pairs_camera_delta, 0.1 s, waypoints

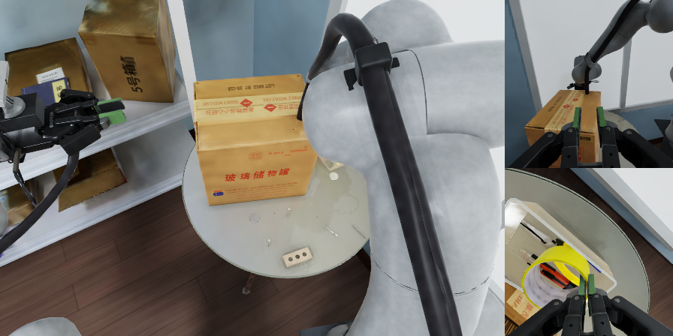R 291 -85 969, -2 55 84, 95 28 -16, 7. L -236 -100 561, 95 -25 17, 31 80 -52, 25. Camera 838, 1 -55 -84

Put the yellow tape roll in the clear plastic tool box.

R: position x=+0 y=+1 z=+3 rotation rx=+0.2 ry=+0.1 rz=-0.1 grip=+13 | L: position x=+0 y=+0 z=+0 rotation rx=+0.1 ry=+0.2 rz=-0.2 grip=+1
